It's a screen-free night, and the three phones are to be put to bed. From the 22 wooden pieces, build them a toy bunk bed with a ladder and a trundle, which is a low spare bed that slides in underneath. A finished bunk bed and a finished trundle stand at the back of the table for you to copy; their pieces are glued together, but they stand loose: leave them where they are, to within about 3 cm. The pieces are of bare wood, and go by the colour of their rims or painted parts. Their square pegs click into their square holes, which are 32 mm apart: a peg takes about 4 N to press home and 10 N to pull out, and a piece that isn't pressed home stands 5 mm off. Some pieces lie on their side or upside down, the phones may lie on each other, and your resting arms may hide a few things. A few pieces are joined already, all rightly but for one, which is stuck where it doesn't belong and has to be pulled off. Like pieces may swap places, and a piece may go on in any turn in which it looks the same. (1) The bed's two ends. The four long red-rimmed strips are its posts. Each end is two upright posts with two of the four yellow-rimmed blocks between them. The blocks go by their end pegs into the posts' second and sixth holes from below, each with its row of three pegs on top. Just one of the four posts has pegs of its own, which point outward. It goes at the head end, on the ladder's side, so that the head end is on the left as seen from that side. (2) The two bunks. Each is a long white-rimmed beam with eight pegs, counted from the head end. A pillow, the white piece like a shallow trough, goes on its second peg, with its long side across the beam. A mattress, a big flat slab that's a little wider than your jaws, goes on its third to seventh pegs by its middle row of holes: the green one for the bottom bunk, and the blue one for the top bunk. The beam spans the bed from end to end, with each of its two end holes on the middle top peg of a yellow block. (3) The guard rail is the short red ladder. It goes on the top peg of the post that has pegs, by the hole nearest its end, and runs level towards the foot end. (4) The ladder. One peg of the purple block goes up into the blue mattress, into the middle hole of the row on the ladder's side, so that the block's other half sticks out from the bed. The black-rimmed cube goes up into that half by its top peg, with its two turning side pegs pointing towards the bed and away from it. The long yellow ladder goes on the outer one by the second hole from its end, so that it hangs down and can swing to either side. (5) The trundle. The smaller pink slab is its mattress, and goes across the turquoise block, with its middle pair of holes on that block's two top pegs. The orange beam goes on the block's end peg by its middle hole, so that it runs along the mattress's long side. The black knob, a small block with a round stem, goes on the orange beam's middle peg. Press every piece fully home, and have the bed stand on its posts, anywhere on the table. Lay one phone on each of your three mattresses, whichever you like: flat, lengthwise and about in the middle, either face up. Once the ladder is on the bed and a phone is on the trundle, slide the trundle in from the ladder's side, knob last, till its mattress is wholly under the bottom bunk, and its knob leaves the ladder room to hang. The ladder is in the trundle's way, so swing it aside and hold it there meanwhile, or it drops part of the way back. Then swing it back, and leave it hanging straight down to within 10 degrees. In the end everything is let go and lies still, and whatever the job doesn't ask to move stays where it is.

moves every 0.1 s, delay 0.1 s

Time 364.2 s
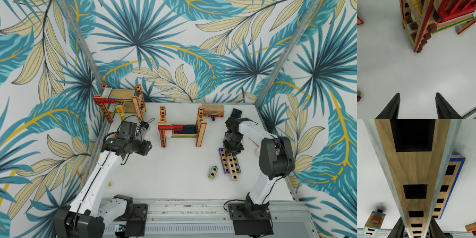C551 R581713347499598478600502502031 L457678348524586545593493463049

R507506489496497496490 L425503475484492514500
R505504492496498497490 L430500471484491510500
R503502495498499498490 L445497474488491507500
R502500497 L457495478491492504500
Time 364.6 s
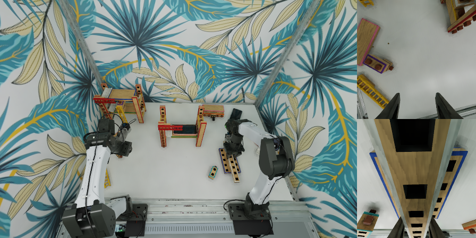C551 R583714345502597475600499505031 L433679342508593536598500479049

R501499497 L477496486494496503500
R500499498 L489496492496499501500
R500499498 L497497496
L498496498
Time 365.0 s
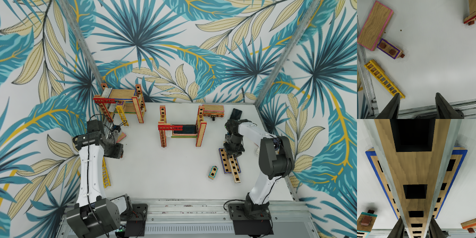C551 R583714344503597475600499505031 L428679339505595532598501482049

L497496499
L497495500
L497496500
L498498499
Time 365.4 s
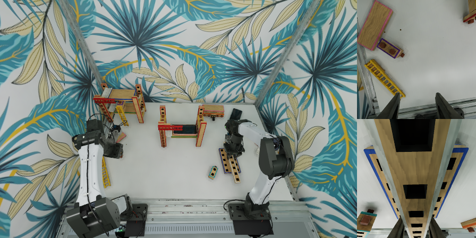C551 R583714344503597474600499505031 L427677339505595532598501482049

hold
hold
hold
hold
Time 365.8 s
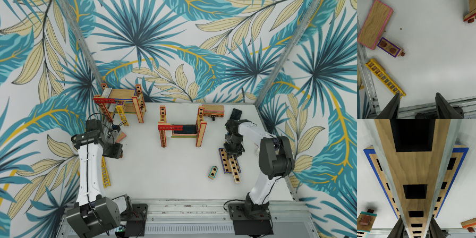C551 R583714344503597474600499505031 L427677338505595531598501482049

hold
R500502501
R501504501500501501490
R501504501
R500503503
R500503504
R499502504
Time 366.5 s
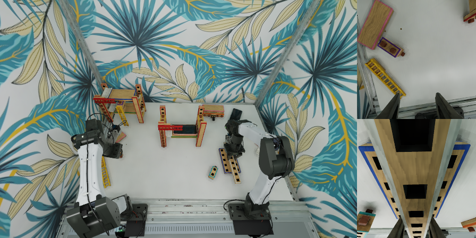C551 R584715343503596474600498505031 L427677338505595531598501482049

R499502504
R500502504
R499502504
R499502503
R499502502
R499502501
R500501501
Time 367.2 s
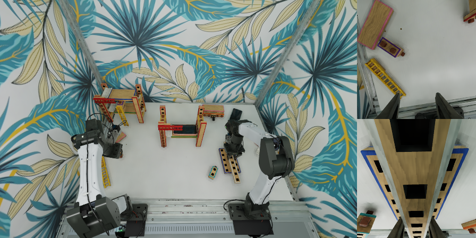C551 R583715344502597475600499504031 L427677338505595531598501482049

hold
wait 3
R500502500
R500505500
R500507500
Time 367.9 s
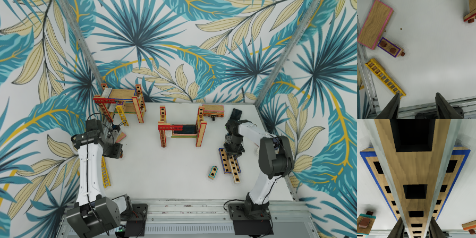C551 R583716344502597475600499504031 L427677338505595531598501482049

R500508499
R500506498
R500504498
R500504498
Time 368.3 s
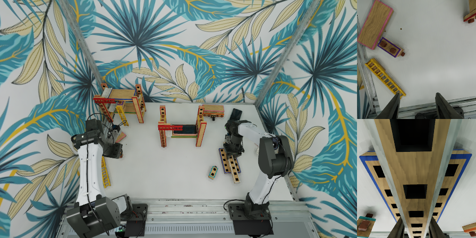C551 R583716345502597475600499504031 L427677338505595531598501482049

R501504498
R500504498
R500504498
R500504498
R500504499
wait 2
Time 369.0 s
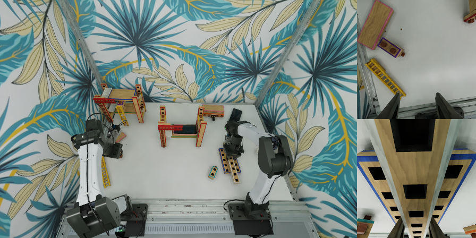C551 R583718344502597474600499504031 L427677338505595531598501482049

hold
R500511503
R500524505502500500490
R500534507
R500542508502500499490
R500551511503500499490
R500558513503500499490
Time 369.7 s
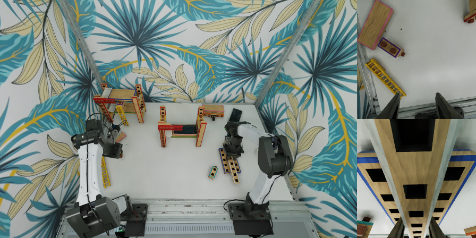C551 R583720344502597474600499504031 L427677338505595531598501482049

R500500500500500500490
R500500500
R499496499
R500497501
R500492501
R500488500
R500488501
R501488501
R501488501
R500489501
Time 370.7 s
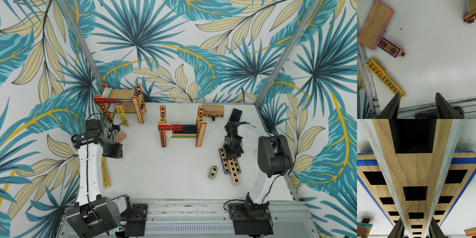C551 R583719344502597474600499504031 L427677338505595531598501482049

R500489501
R500489501
R501490501
R501492501
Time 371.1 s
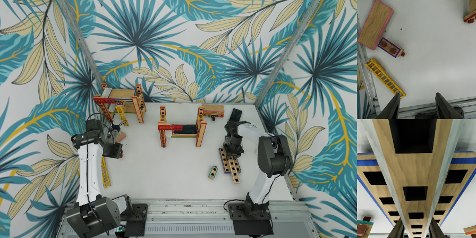C551 R583718344502596474600499504031 L427677338505595531598501482049

R500494500
R500496501
R500497501
hold
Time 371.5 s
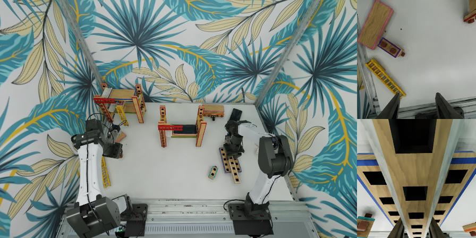C551 R583717344502597474600499504031 L427677338505595531598501482049

hold
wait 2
R500490497498500500490 L493493524509501509500
R500480492496500501490 L486485549518502517500
R498472495498498503490 L497476567525506521500
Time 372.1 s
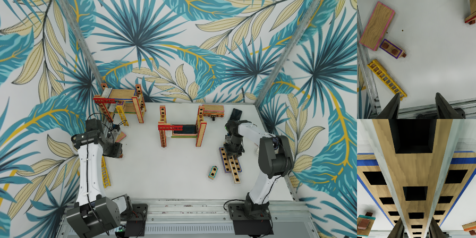C551 R583715344502596473600499504031 L426676343500593536598507481049

R495470498501496506490 L510469575529508522500
R489472506505492512490 L526460573531509519500
R485474512509489517490 L534453570533507515500
R481475520514485521490 L541448563534506511500
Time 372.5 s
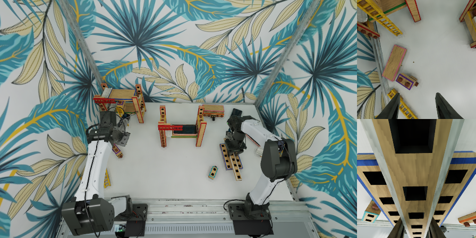C551 R582705346496598479599506509031 L436668363493580560591530471049

R479474525519483524490 L546444557535504507500
R478473530524480525490 L551442549535503503500
R478472534528479525490 L554440543536502499500
R480470536530477523490 L557439535535502495500
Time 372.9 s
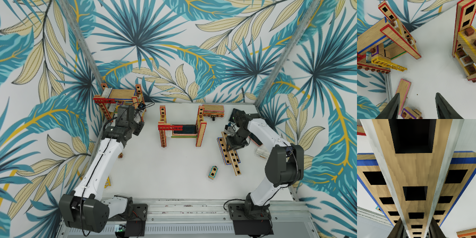C551 R578697352477597495594523526031 L454656376497558581586543472049

R480469536532477522490 L560438529535501492500
R481467534533476520490 L562439521533501488495
R482464533535475519490 L564439515532501485495
R482462528536475517490 L564441506531500481494
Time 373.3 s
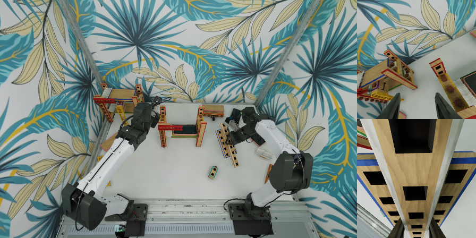C551 R575688359461591515582528550031 L476642382508534594587544477045

R483460526537475516490 L564441499530500477500
R483459521538474514490 L564444490528501473500
R483459519538474513490 L562449484526501471500
R483458515538474511490 L561457476523502468500
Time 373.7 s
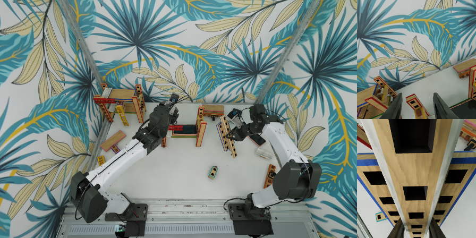C551 R573677364447578532567516572031 L500630379519508598593532479042

R483457513539474509490 L559464470520502466500
R482459505538474508490 L557476463516504464500
R480461499537475507490 L555487458512505463500
R482468495531479506490 L553507454508506466500
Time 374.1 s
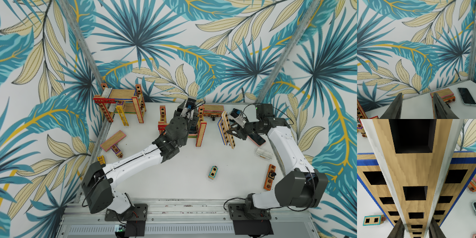C551 R570667364436564541550494586031 L523623368527485595596507474042

R485473496526483505490 L553521452504507469500
R489481501519488505490 L542535457502507473500
R492488505513492505490 L532541463500506475500
R494493507509494504490 L522547468499505478500
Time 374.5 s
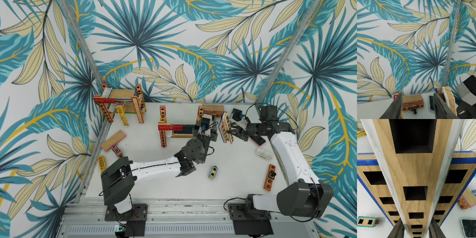C551 R568661361430557544541481589031 L541634354532477592592486464042

R495495507508496504490 L520551469498505481500
R495495507507496504490 L520554470497506487500
R495495507507496504490 L520554472496507492500
R496494507506497504490 L518543485496505496500
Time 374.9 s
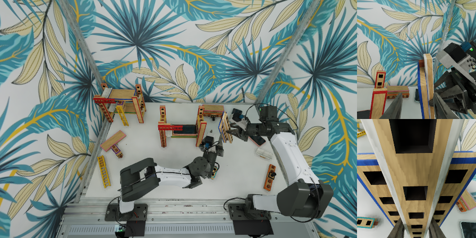C551 R567661362429555544539480590031 L550651346536476590588475459042

R497495506505497503490 L517534497497504498500
R499497505503498502490 L510515512498501497500
R500499503 L505496520500499495500
R500502503 L502489516501499495500
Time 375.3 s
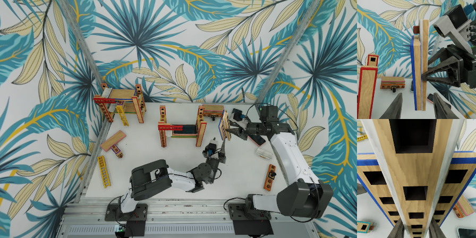C551 R567659363426551545538476590031 L554658347537478590587473458042

R500503502 L501494509
R500503501 L504504500
L505507498
L505507497
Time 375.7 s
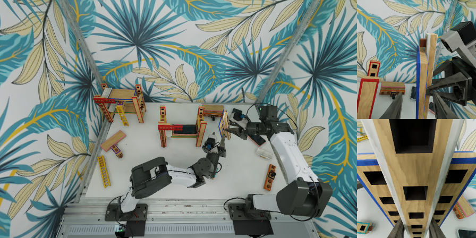C551 R567660363426551544537477590031 L553655350534476591586470460042

L505507497
L504506497
L503505498
L502504499
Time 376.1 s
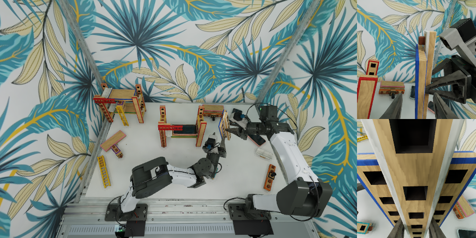C551 R567660363426551544537477590031 L553656350535476591586470459042

L501503499
L501503499
hold
hold
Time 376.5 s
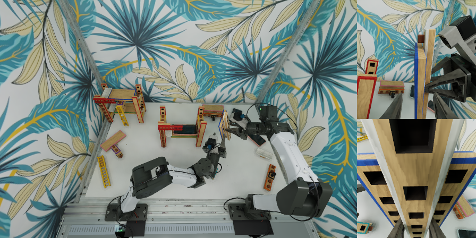C551 R567660363426551544537477590031 L554656350535476590586471459042

L504501505499501502500
L509502510498502503500
L508501510499502503500
L508496513
L505493516
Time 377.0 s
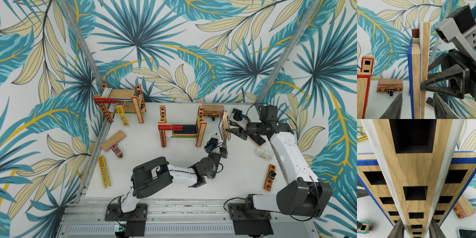C551 R567660363426551544538477590031 L557658351539479590586473456042

L504492517
L502488519500498498500
L502485520501497497500
L500486517501497498500
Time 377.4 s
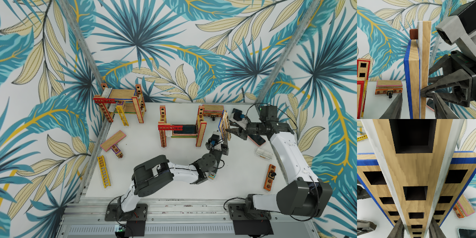C551 R567660363426551544538477590031 L559656355539479590586473457042

L499490512
L497495507
L498495505
L497494505
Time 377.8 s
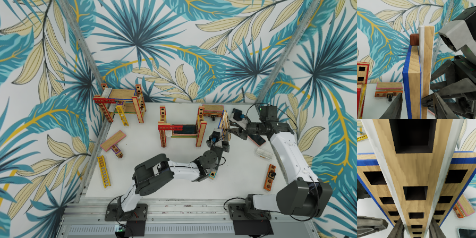C551 R567660363426551544538477590031 L559655357538479590586473457042

L497494505
L497494505500499498460
L498495504500499498460
L499497502500500499479
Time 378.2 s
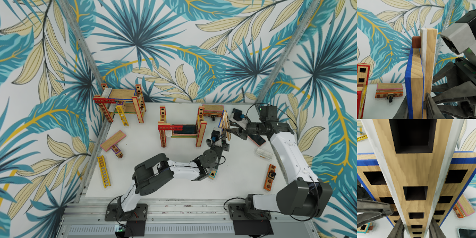C551 R567660363427551544538477590031 L558655358536479591586472459016

L500497499501500500485
L500497499501500500485
L500497499501500500485
L500497500
L500497500
L500497500
L500497499
L500498499
L500498499
L500498499
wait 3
R501501500500501500523
R501501500500501500523
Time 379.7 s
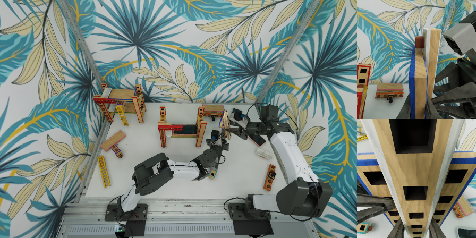C551 R567659363426551545538477589032 L558654358536478591587472459016

R501501500500501499521
hold
L500499500499501497490
L500499500499501497490
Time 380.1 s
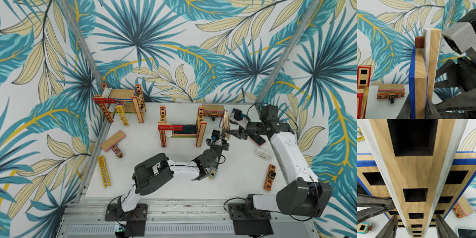C551 R567659363427551545538476589052 L558654358536478591587474459016

hold
hold
hold
hold
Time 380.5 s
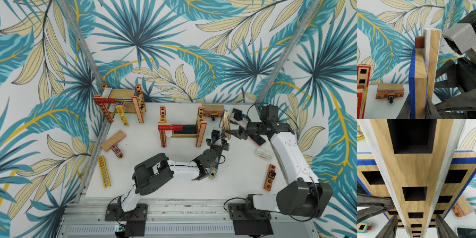C551 R567659363427551545538476589052 L558654358537478590587472458016

hold
hold
R499502499
hold
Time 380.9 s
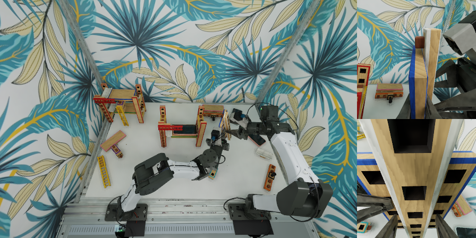C551 R567659364427551546539476589052 L558654358537478590586472458016

R499502499
hold
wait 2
R507497490498497500500 L504508495501498517490
R514494481496496499500 L509516489502497534490
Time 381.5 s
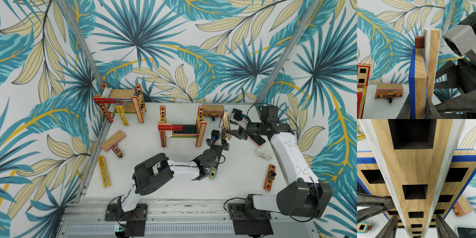C551 R567660363427552545539477589052 L559655358537479591587473458016

R521492480497497497500 L509517481504497543490
R524489484498498496500 L508512473505498545490
R530499492497502491500 L502502468507499543490
R537508499494505486500 L496498469508499542490
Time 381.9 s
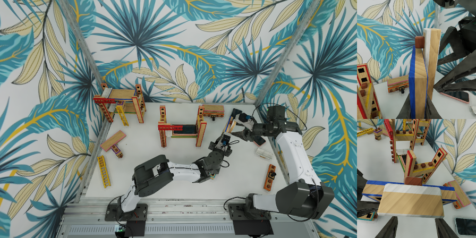C551 R574658358430557543538479590053 L563661352544492590590512457016

R549525511491509479500 L493502468509499543490
R558540518487511474500 L493507465509501544490
R558552511481510472507 L490511468509501544490
R561553506479510470507 L485512472510500544490
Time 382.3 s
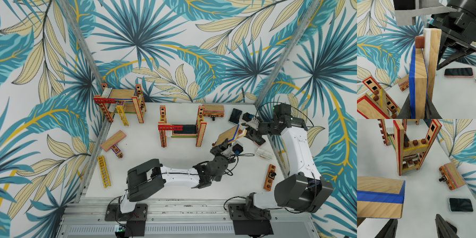C551 R588667362448574543543480588056 L565661342550501587575549456016

R563549502479509468507 L481510474511500543490
R565546498479509468500 L480508474512501543490
R567543494478508468505 L478507475513502542490
R568541491477507467500 L476507475514503542490
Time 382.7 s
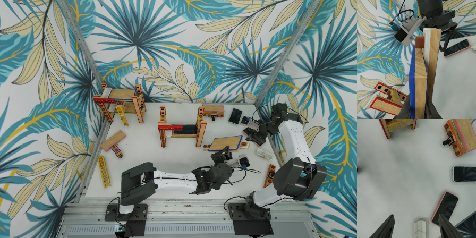C551 R605681363476592529547484587063 L563663333552512584547578460016

R569536488476505467500 L474508478514503542490
R569533485475503467500 L473507479515503542490
R569529488477502470500 L471507481516504542490
R568527491480502472500 L469507482516504542490
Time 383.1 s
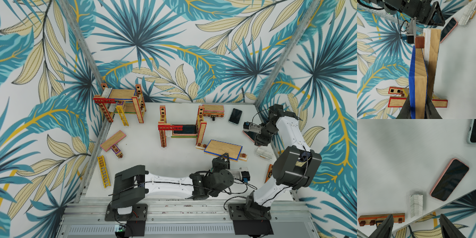C551 R624692361506599509548489587065 L560664325554521582512594469016

R558529494484501478500 L467506485517504542490
R549533496488501483500 L466505487517504542490
R529537489489500491500 L465504489518505541490
R513543478487499497500 L465504491518505541490
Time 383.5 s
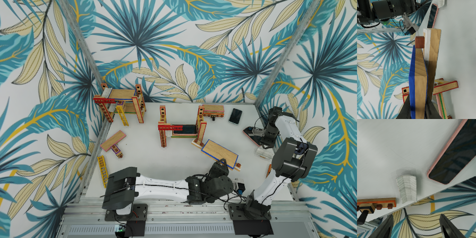C551 R637701360524597498549490587065 L555666320553529580474595483016

R505533479489498500500 L464504497518506541490
R504520487492498500500 L463503502519505541490
R506509495495498500500 L463501512518503540490
R506507495495499500500 L463498520517501538490
